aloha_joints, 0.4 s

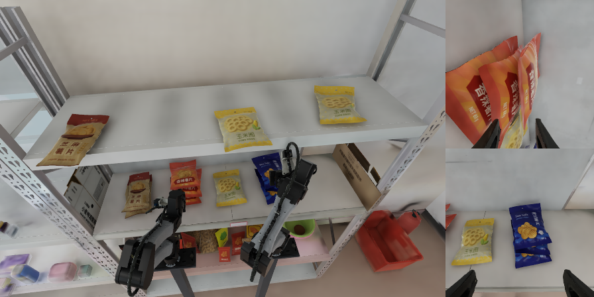R joints -42 38 65 -66 -35 -26, 188 -272 322, 85 0 -53, 0 -100 1, 93. L joints -16 46 7 12 -15 -94, 278 194 111, 90 0 -43, 43 -6 90, 41. Camera -421 8 1068, 72 -4 -69, -9 -100 -3
[-0.279, 0.798, 0.128, 0.209, -0.253, -1.639, 0.44, -0.740, 0.666, 1.129, -1.159, -0.603, -0.456, 1.00]

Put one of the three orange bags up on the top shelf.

[-0.470, 0.946, 0.129, 0.417, -0.544, -1.745, 0.43, -0.740, 0.666, 1.129, -1.159, -0.603, -0.456, 1.00]
